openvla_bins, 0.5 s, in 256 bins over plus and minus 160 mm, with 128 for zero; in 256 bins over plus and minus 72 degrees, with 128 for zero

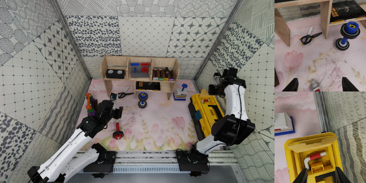R 533 6 786, 23 21 95, 97 6 -25, 44. L -133 98 725, 22 -26 94, 96 24 -16, 68. Camera 881, 1 -62 -78

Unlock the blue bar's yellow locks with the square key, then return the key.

127 137 137 142 171 196 63 128 128 128 128 128 128 193
